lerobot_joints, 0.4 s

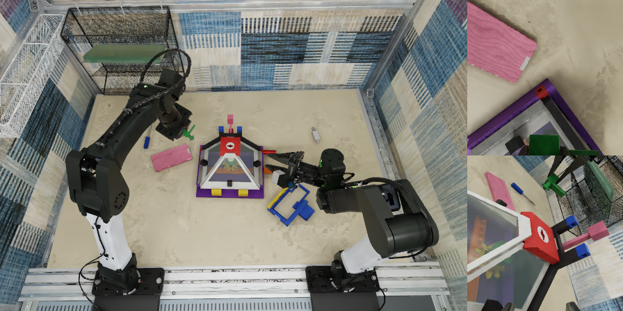R joints 10 91 23 57 -53 -64, 318 -114 151, 44 89 -13, 57 -17 80, 33. L joints -18 113 106 -65 0 -73, 427 163 167, 27 -10 -96, 78 -56 28, 17. Camera -102 -11 898, 51 1 -86, -1 -100 -2
{"right_j1.pos": 9.6, "right_j2.pos": 90.9, "right_j3.pos": 23.0, "right_j4.pos": 56.6, "right_j5.pos": -53.0, "right_j6.pos": -64.0, "right_grip.pos": 35, "left_j1.pos": -18.4, "left_j2.pos": 113.0, "left_j3.pos": 105.7, "left_j4.pos": -64.6, "left_j5.pos": 0.4, "left_j6.pos": -73.1, "left_grip.pos": 18}

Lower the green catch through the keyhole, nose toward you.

{"right_j1.pos": 9.6, "right_j2.pos": 90.9, "right_j3.pos": 23.0, "right_j4.pos": 56.6, "right_j5.pos": -53.0, "right_j6.pos": -64.0, "right_grip.pos": 36, "left_j1.pos": -26.2, "left_j2.pos": 106.9, "left_j3.pos": 101.8, "left_j4.pos": -53.6, "left_j5.pos": -12.1, "left_j6.pos": -60.1, "left_grip.pos": 0}
